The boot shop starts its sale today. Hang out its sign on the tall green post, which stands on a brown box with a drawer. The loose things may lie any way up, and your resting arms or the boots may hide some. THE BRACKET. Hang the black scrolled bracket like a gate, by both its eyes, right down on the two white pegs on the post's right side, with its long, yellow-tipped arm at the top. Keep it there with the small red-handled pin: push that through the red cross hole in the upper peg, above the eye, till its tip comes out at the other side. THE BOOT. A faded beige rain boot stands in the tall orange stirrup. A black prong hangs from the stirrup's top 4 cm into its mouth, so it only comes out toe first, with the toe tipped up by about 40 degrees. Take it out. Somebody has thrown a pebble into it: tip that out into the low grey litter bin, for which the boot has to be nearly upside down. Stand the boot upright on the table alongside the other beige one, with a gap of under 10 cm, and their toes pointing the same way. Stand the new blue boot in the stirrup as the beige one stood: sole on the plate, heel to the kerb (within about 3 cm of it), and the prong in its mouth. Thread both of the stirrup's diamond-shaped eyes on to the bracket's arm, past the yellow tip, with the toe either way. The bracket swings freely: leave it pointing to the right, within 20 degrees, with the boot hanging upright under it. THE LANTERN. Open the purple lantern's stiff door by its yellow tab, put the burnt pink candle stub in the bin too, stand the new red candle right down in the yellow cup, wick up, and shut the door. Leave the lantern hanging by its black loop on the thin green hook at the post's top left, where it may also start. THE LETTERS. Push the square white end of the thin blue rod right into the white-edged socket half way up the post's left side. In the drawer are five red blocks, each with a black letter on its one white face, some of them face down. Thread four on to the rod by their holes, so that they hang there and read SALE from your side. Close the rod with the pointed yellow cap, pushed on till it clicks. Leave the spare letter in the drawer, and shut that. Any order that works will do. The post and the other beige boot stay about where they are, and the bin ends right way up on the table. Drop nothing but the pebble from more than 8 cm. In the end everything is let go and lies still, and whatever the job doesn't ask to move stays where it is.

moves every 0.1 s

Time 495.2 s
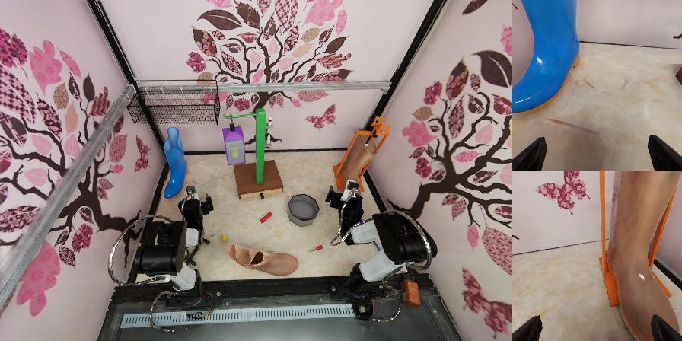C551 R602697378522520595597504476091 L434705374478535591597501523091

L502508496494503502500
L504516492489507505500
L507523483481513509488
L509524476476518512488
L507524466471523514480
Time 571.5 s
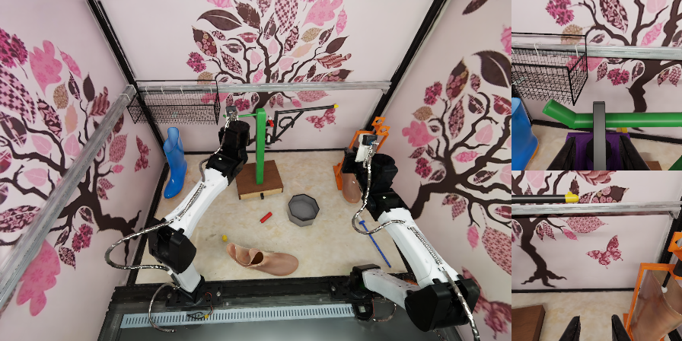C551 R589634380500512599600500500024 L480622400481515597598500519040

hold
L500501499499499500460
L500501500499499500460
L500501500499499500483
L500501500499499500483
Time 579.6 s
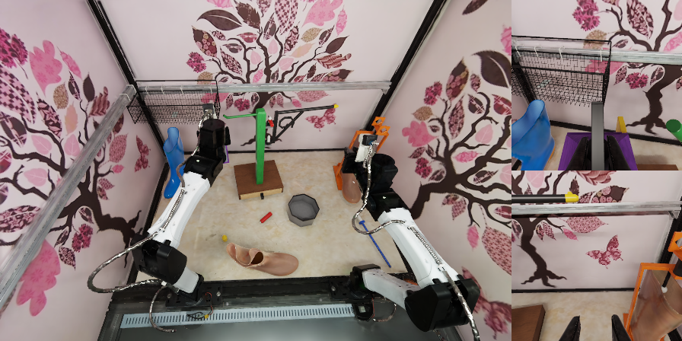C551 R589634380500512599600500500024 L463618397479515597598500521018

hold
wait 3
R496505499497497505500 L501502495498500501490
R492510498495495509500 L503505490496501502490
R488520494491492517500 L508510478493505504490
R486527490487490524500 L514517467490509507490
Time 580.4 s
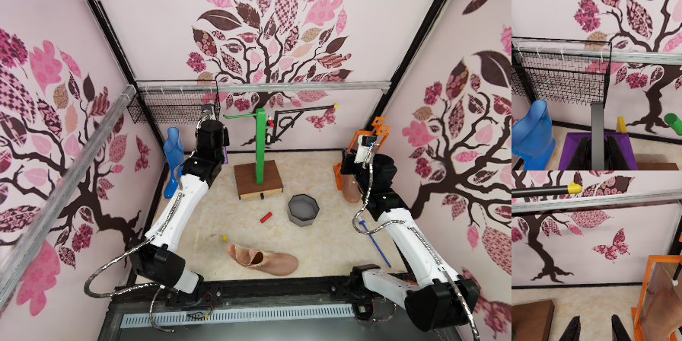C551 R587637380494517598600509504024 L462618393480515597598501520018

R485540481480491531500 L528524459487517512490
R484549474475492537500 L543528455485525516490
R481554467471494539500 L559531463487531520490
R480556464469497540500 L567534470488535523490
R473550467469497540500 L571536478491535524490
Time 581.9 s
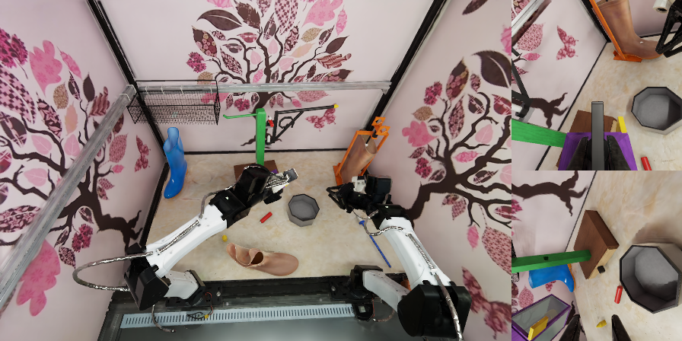C551 R575673358446554564542583465024 L527646354563541566542553427018

R499518477483501517500 L565539468503533516490
R497517474483502518500 L562534468505530514490
R497515473483502519500 L560528468507528512490
R495513473483502519500 L552521471507522508490
R493512474483502519500 L545518475507518507490
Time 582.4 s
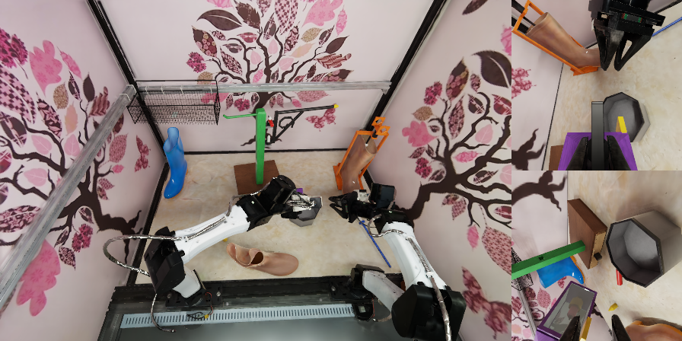C551 R577679350439555557524581447024 L548660341575551543506560420018

R489509475483501519500 L532514482505512505490
R488506476484501519500 L524511488503508504490
R486503480486501519500 L515506494502505502490
R485501482487500518500 L512503498501503502490
R484498485488499518500 L510502499501503502490
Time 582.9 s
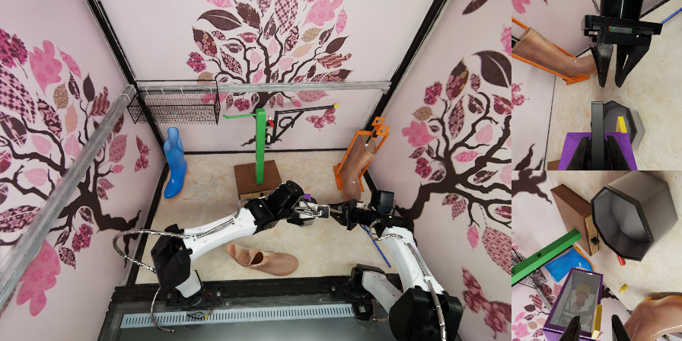C551 R574682344430551550507575434024 L553663338576551539499562421018

R483495487489497517500 L509503499501502502490
R481494488489496516500 L508505498501502502490
R480493488490495515500 L508506498500502502490
R479494489490494515500 L507505498
R480494490490494514500 L505503499
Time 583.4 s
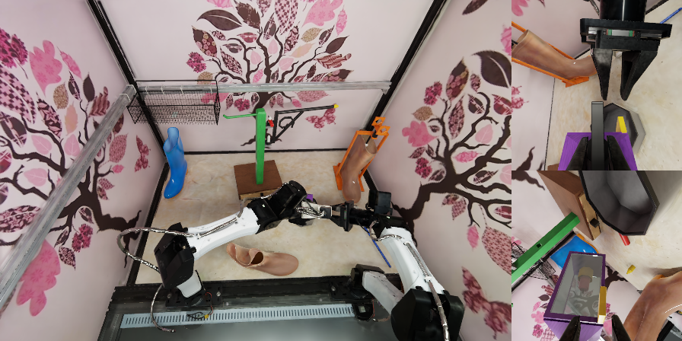C551 R568679341422545543499568427024 L555664338577552538497562422018

R482494492491495512500
R484494493493495510500
R488495494495496508500
R491497495496496506500 L499502499
R494499496497497504500 L499502499
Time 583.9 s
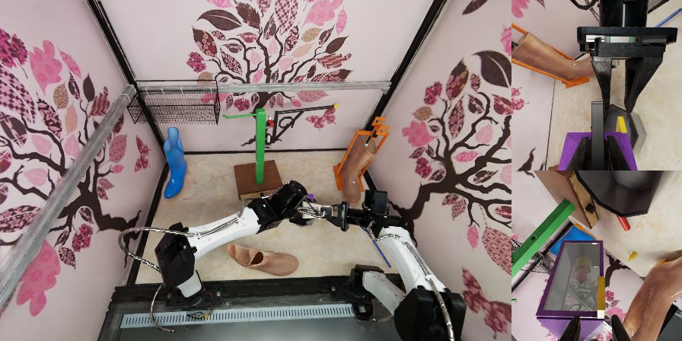C551 R565678339417541538496563423024 L555663338577552538497562422018

R495500497498497503500
R496499497498498503500
R496499497498498503500
R496499497498498503500
R497500497499498503500
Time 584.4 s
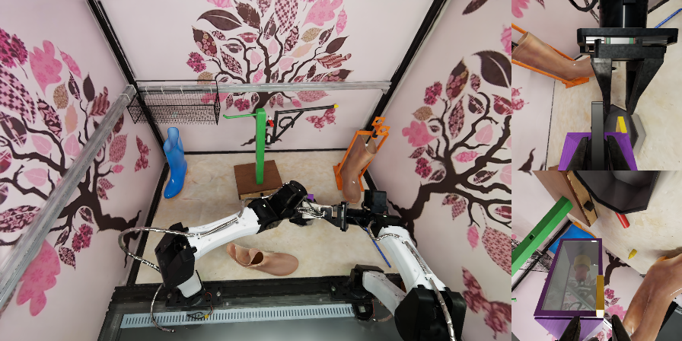C551 R564678339416540536496562422024 L555663338577552538497562422018

R498500498
hold
hold
hold
hold
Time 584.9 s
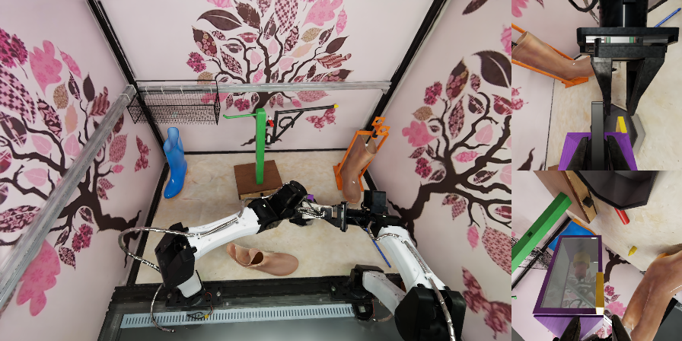C551 R563678338415539535496562422024 L555664338577552538496562422018

hold
R499500504501501500500
R498500508502502501500
R493503510
R489505512502501502500
R487507511
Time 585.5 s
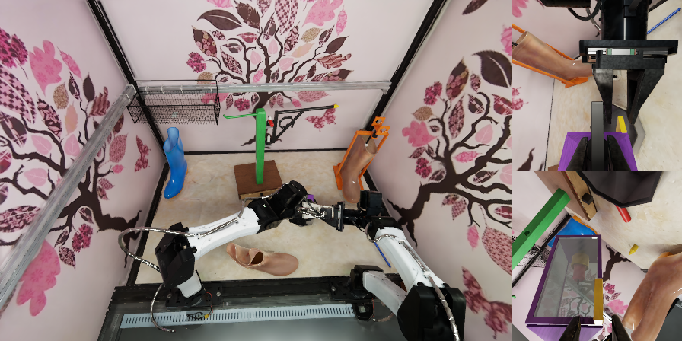C551 R560680339413536534495562421024 L555664338577552538496562422018

R488508511501502499500
R492505508501502498500
R495504506501502498500
R499503506501502498500
R501503505501502498500
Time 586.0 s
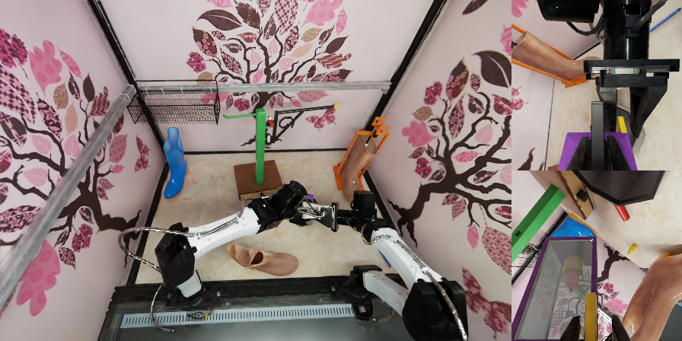C551 R556682340412536532496561421024 L555664338577552538496562422018

R502501505501502498476
R502500505501503498476
R502501504501503498492
R502501504501502498494
R502501504501502498493
R502501504501502498493
R503504500504498495493
R504507496507493492493
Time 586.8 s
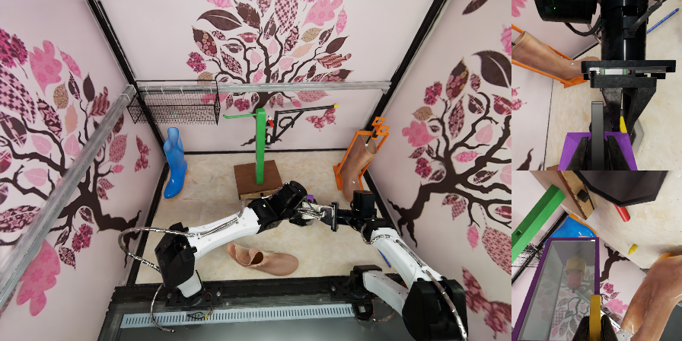C551 R556682340412536532497562421008 L555664337577553537496561421018

R509509496513486487493
R512509497517480483493 L500497502
R515508500522475479493 L500496502
R518507501524471477493 L501496501
R520505505525470475493 L501497501
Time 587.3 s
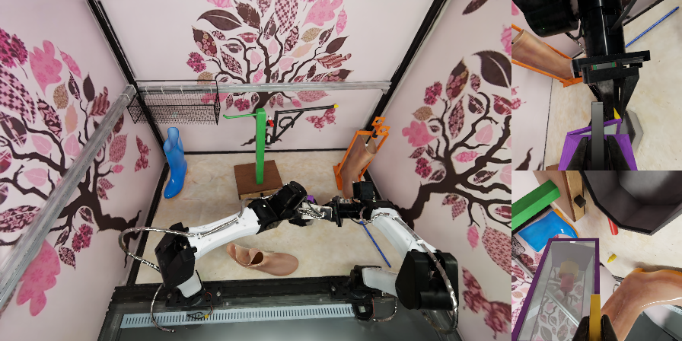C551 R561684343415548521526573437008 L555665337576553537496561421018

R521503508526469474493 L501497500
R520500511526469474493 L501497500
R520499513526469473493 L501498500
R519496515526469474493 L501498499
R518495516525470474493
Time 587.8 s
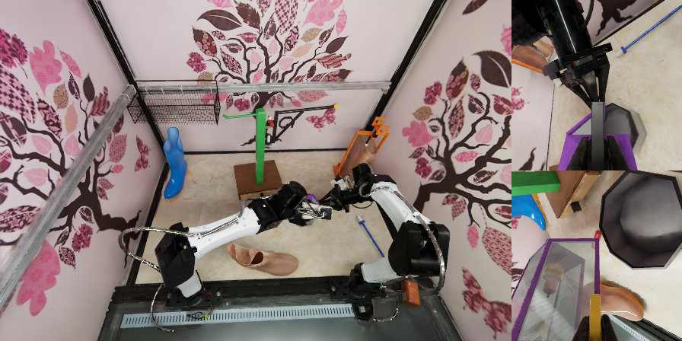C551 R567682351427567511563573475008 L555664338576552538496563422018

R516493517524470474493
R514491519524470474493
R511489520524470474493
R510488520524470474493
R507486520524471474493
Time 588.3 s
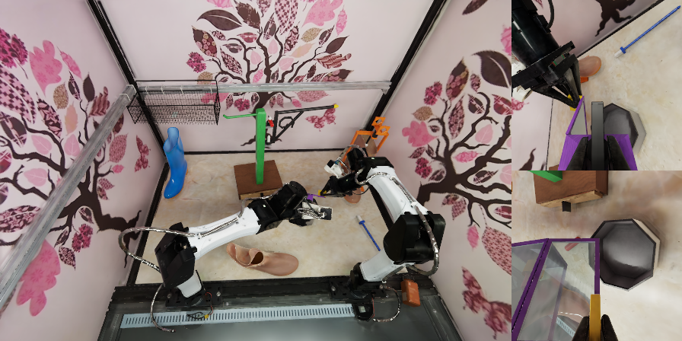C551 R570678359446584511584551521008 L555664337576552538495563422018

R505484520524471474493
R502482520524471475493
R500480520524472475493 L500498501
R496481518522475478493 L500499501
R494481515520477481493
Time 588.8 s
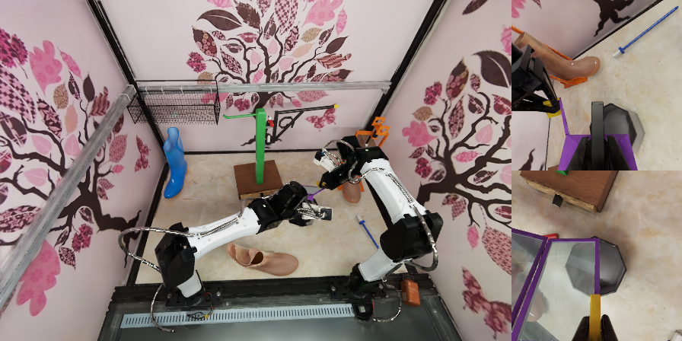C551 R569671365467592522579514559008 L555664337576553537495562422018

R492485511515483488493 L500499502
R491487508510488494493 L500499502
R494491507507493498493 L500499502
R495491506505496500493 L500498502
R496492505504497501521 L501498502
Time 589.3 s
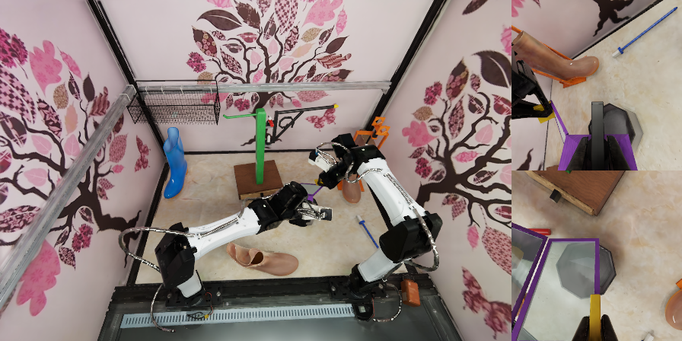C551 R567669366473593526573502568009 L555664337576553537495561421018

R496492506504497501521 L501498501
R496493505503497502517
R496494502502497502500 L501499501503502501490
R497496500 L500499501503502501490
R497499498 L501500500503502501490
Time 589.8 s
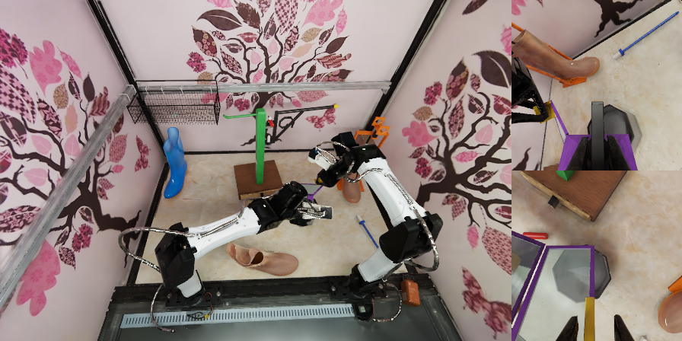C551 R567667368473591530572499570028 L556664337577553537497560420018

R497499498 L501500500503502501490
R498501498 L500501500503501501490
R499501498
R500502498
R500502498 L499502500
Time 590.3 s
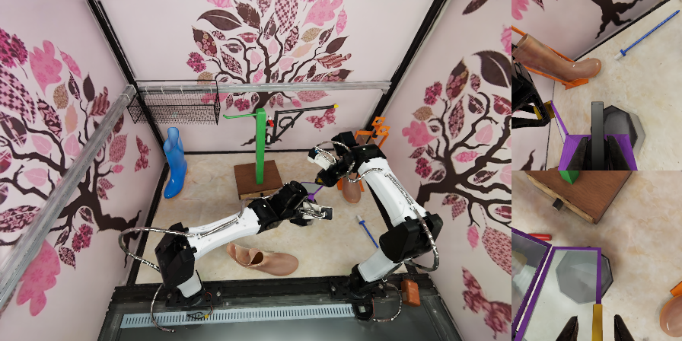C551 R566667368471591529571500571028 L556663337577552537496562422018

R500502498 L499503500
R501502499 L499503500
L499503500
L499503500
L499503500
L499503500
L499503500
L499503500
L499503500
L499502500
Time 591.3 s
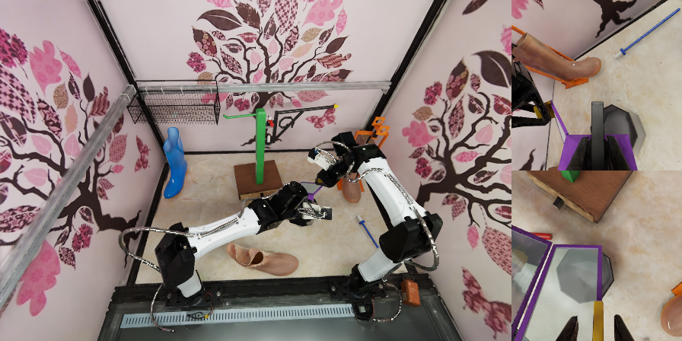C551 R566667367471591529571501571028 L556664337577552537496562422018

hold
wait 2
R502497495498500500500
R504495491497500499500
R506486489 L499502496494505500490
R507478490 L498505492489510499490
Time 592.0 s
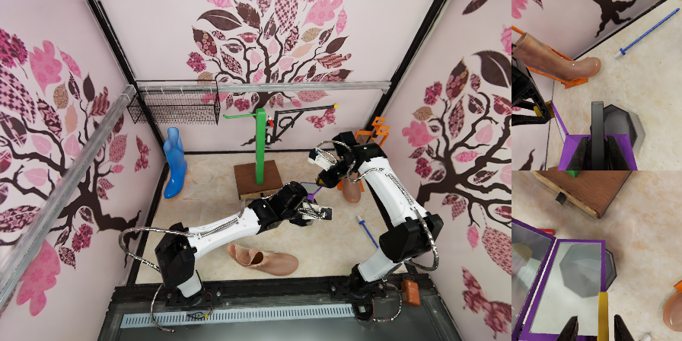C551 R567665365471592526571502571028 L556664337577552536495562421018

R507477495501500500500 L490503493480516497490
R506480498502500501500 L482501496472520495490
R504489499 L468489504465521490490
R503495499 L460477506460523485490
R502497500 L453467506459522480490
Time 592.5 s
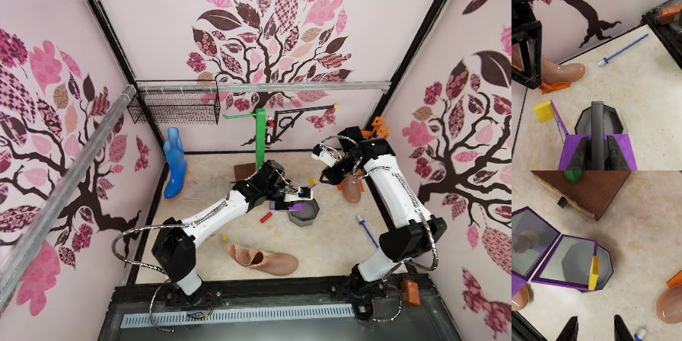C551 R568660364471591528571501571028 L543661346586550509489537408018

R501497500 L449461504459522476490
R496498508503500502500 L448459500462520474490
R491498516506500503500 L448456499464518473490
R478503530510499507500 L454460497469515476490
R467509540513498510500 L460463497474513478490
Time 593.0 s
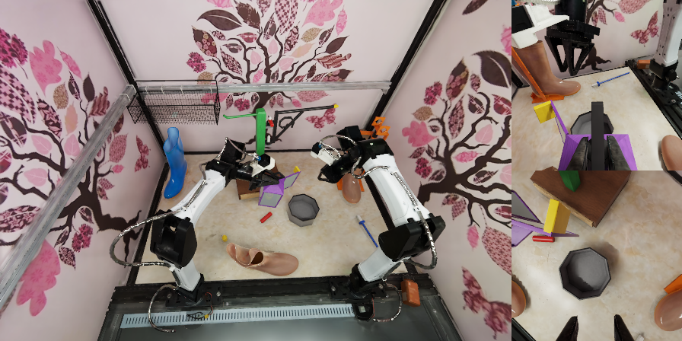C551 R566661368468589532570500571028 L522649357596525491488511401018

R456523543515497517500 L472473494479510483490
R450531543517496523500 L480482494483508488490
R459536533518497527500 L490488490486508491490
R467529525521498530500 L495491489487508493490
R473517514524497531505 L497493488488508494490
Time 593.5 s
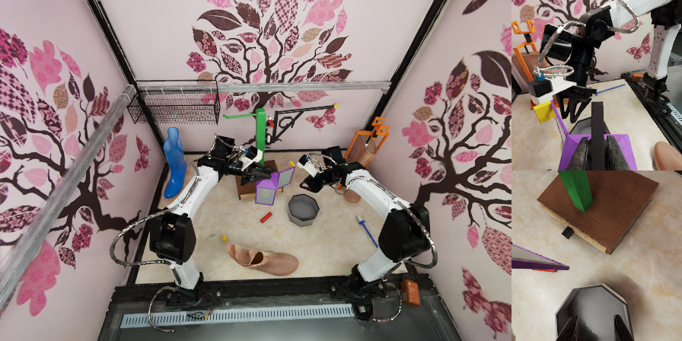C551 R553686374448578535567512574029 L516645359598517488487506401018

R475504509527496532505 L497493489488507494490
R477482497529493534500 L497493489489507494490
R479466484530490536500 L497493489489507494490
R480443469532485537500 L497494489490506495490
R480428460534481536500 L498495491491505496490
